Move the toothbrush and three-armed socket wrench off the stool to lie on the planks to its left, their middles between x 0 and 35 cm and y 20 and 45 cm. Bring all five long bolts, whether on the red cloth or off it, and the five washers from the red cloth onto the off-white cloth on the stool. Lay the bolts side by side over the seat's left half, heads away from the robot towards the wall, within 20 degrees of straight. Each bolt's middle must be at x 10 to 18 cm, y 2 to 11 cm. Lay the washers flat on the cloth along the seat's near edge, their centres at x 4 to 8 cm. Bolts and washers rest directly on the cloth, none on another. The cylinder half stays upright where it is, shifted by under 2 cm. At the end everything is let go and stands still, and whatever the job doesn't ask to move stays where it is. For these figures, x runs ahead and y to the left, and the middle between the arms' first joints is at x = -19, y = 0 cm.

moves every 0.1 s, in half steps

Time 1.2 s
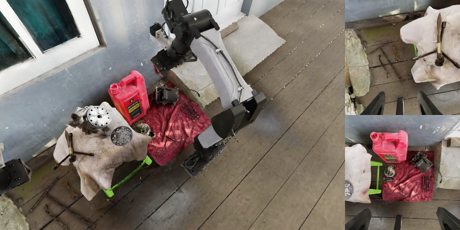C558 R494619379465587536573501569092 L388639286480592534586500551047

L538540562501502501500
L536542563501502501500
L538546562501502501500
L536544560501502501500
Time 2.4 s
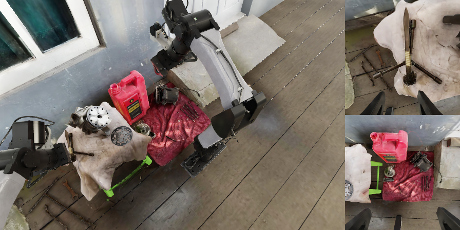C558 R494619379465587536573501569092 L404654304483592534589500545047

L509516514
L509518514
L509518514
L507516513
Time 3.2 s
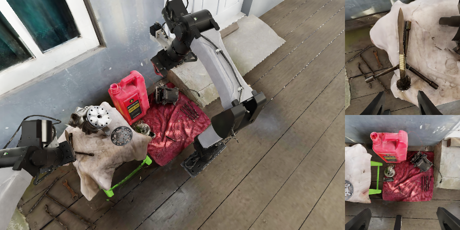C558 R494619379465587536573501569092 L406657306483592535589500546047

L500508503
L500508503
L500508503
L501508501
L501508501
L501506501
L499504501
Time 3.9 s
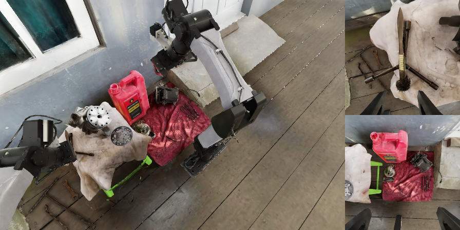C558 R494619379465587536573501569092 L406657307482592535589500546047

L499504501
hold
hold
hold
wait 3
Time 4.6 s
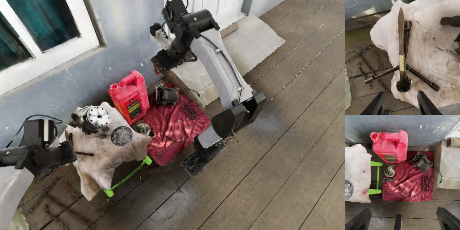C558 R494619379465587536573501569092 L406658307481592534589501546047

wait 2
L503506497
L504512496
L504516496
L504514496
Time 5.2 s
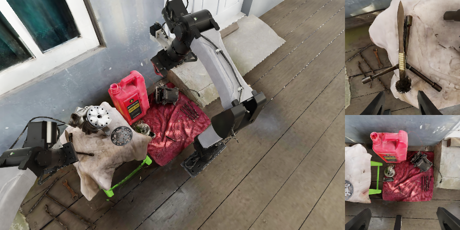C558 R494619379465587536573501569092 L407660306481593533589501546047

L503510497
L503510497
L501508499
L503504500
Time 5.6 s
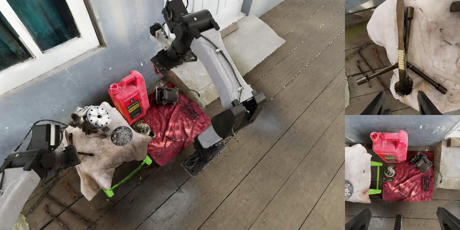C558 R494619379465587536573501569092 L407664305482593532589502546047

L501502501506500500500
L501502501506500500500
L500504503
L500504503
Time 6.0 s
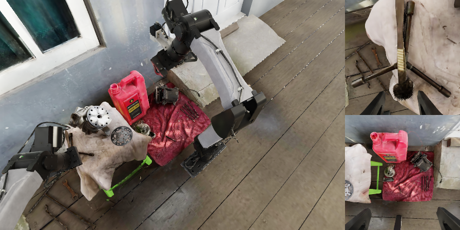C558 R494619379465587536573501569092 L407666305482593532589502546047

L500506503
L500506503
L500508503
L500508503
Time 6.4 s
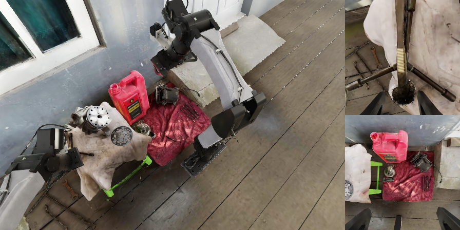C558 R494619379465587536573501569092 L407669305481593532589501546047

L500510503
L500510503
L500510503
L500514503
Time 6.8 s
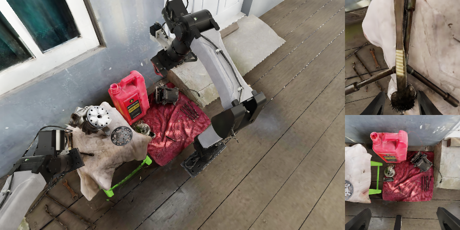C558 R494619379465587536573501569092 L407670305481592534589501546047

L501520499
L501526493
L500500500500500500500
L500500500500500500500
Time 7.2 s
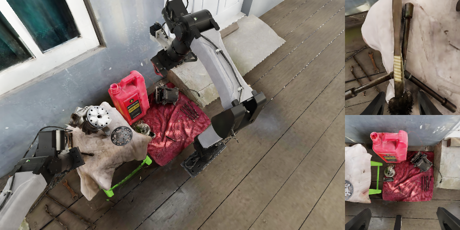C558 R494619379465587536573501569092 L407670307481591538588499547047

hold
hold
L500500497497500500495
L500500497497500500495
L500500497497500500490
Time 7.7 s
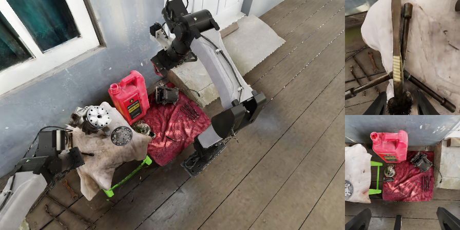C558 R494619379465587536573501569092 L407670307481591538588499547041

L499500496497500500490
L499502496497500500490
L499500496497500500490
L499502496497500500490
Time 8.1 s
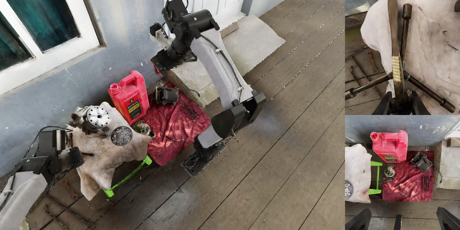C558 R494619379465587536573501569092 L407670308481591538588499547027

L499502496497500500490
L499502496497500500490
L499502496497500500495
L499500496497500500495
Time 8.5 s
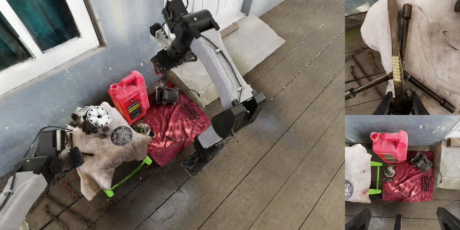C558 R494619379465587536573501569092 L407670308481591538588499547026

L499500496497500500495
L499500496497500500505
L499500496
L499500496
L499500496
L499500496
L499500496
L499500496
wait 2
L499482496501502499500
L497464494504504499500
L497446492504504499500
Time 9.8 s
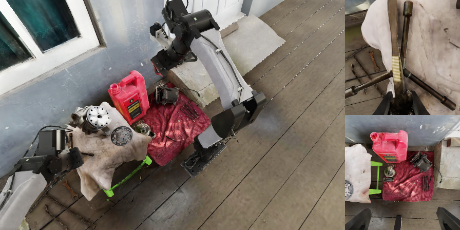C558 R494619379465587536573501569092 L407670306481592536589500546026

L494430492507504498500
L486420489508502500500
L481416485508500500500
L467432462508498500500
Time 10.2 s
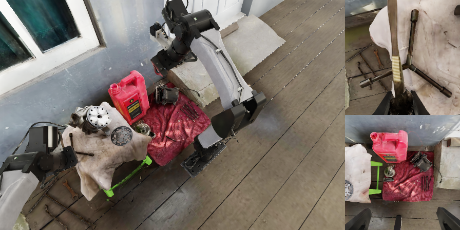C558 R494619379465587536573501569092 L405664305480592534588502547026

L455448445508498500500
L460462447510498498500
L462478441508500497500
L464494437506504497500
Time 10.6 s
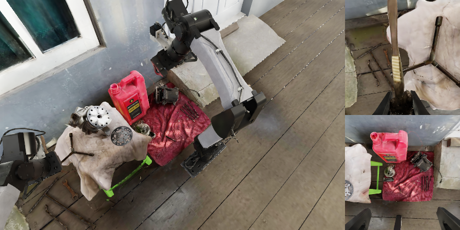C558 R494619379465587536573501569092 L395658296477591534585503552026

L458500431506504497500
L457498430507504498500
L459496436510506498500
L462496438511506500500
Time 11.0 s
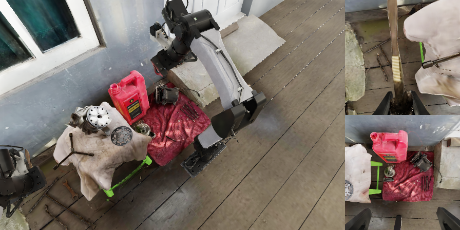C558 R494619379465587536573501569092 L387660285476592531583503556026

L464506440511506500500
L468514441513508501500
L468520447513508501500
L471526455516508504500
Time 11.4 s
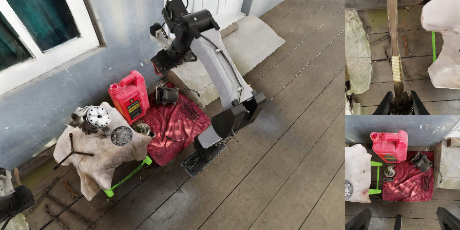C558 R494619379465587536573501569092 L379666270477594527580502560026

L470528465520508508500
L468530469521508510500
L470534474521508512500
L469538478523508514500
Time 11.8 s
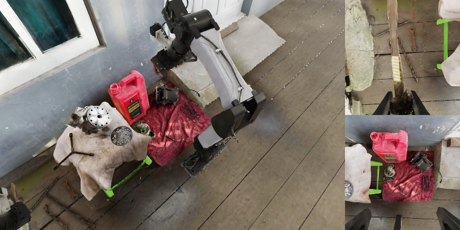C558 R494619379465587536573501569092 L375675259479594526578501563026

L471540481521508515500
L471542483523508517500
L472544489523508519500
L472548489523508519500
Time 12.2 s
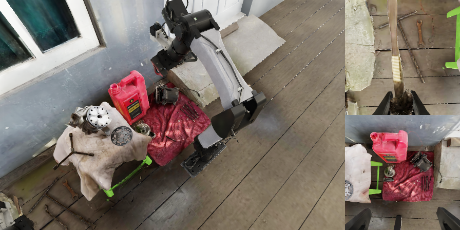C558 R494619379465587536573501569092 L374685252479594527576499565026

L473552490520506520500
L470554491519506518500
L472558492517506520500
L470558491517506520500
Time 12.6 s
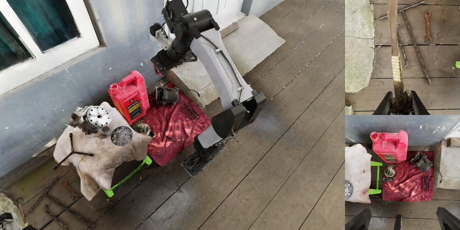C558 R494619379465587536573501569092 L374697245478594527575498567026

L467558491517506522500
L465554491517506522500
L462556493517506525500
L459556496517506525500
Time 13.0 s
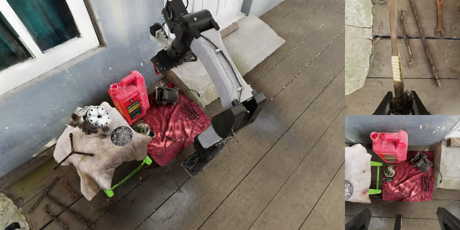C558 R494619379465587536573501569092 L375711239479594527573497569026

L455554498517506528500
L451554502516508529500
L446554506516508532500
L446554509515508531500
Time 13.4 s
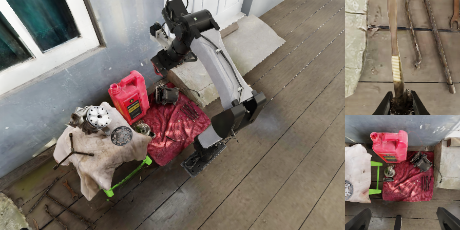C558 R494619379465587536573501569092 L375727235480594528572495569026

L444552515515508531500
L437542519516508532500
L428532522515506534500
L432522521513506532500
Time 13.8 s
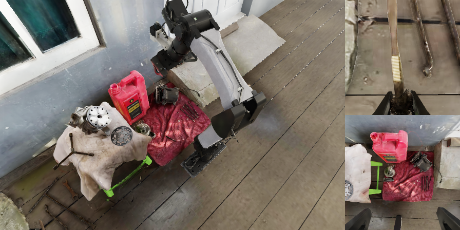C558 R494619379465587536573501569092 L373739235478593529572496569026

L445506519513506527500
L459502519512506522500
L469500517512506520500
L476504516512504517500
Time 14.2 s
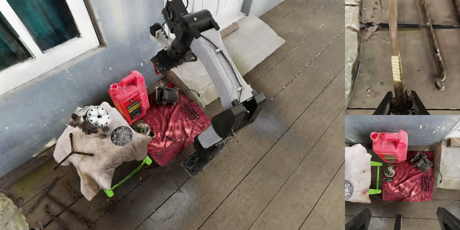C558 R494619379465587536573501569092 L370744235474592529573499569026

L479502516512504514500
L476496516512504514500
L476494516512504514500
L480496514512504514500
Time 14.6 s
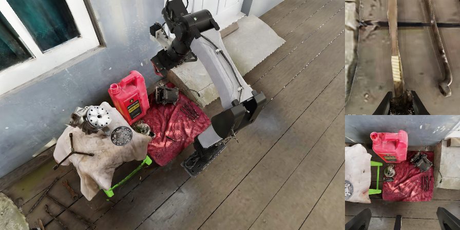C558 R494619379465587536573501569092 L369746236473592529573500568026

L483500514511504511500
L483498514511504511500
L480490514511504511500
L483486514510504513500
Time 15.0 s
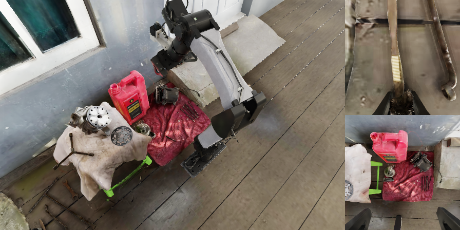C558 R494619379465587536573501569092 L369748236473591530573500569026

L483486514511504511500
L486486514511504511500
L486486514510506510500
L486486514510504510500
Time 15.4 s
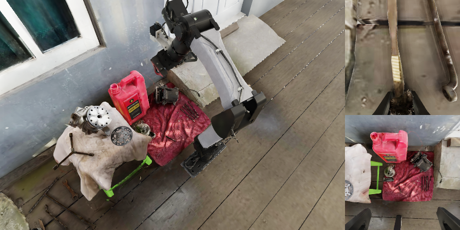C558 R494619379465587536573501569092 L369748236472591530573500568026

L487486513510504510500
L489486514510504510500
L489486514510504510500
L489486514510504510500
L489486514510504510500
L487486513510504510500
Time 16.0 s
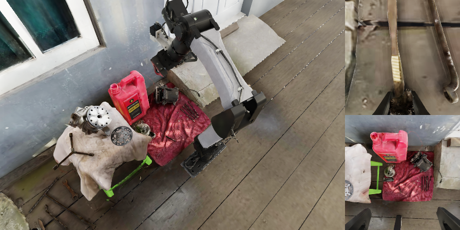C558 R494619379465587536573501569092 L368748236471591530573501568026

L487486513510504510515
L489486514511504508515
L489486514509504508510
L489486511509504508500
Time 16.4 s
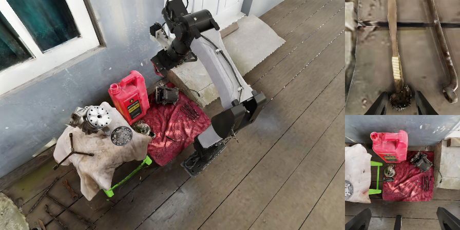C558 R494619379465587536573501569092 L368748236471591530573500568040

L489486511509504508500
L489486511509504508500
L490474513509504508500
L490462513509504508500
L486434512509504508500
L487408513509504508500
L496404518509506506500
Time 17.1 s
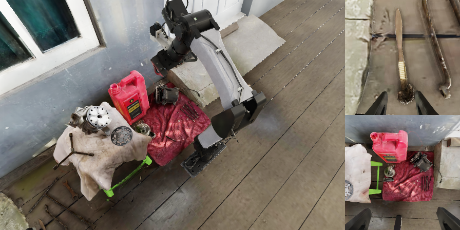C558 R494619379465587536573501569092 L365740236466589531573504568041

L510418524508508500500
L530418535508510494500
L542408543508512491500
L545386552508514491500
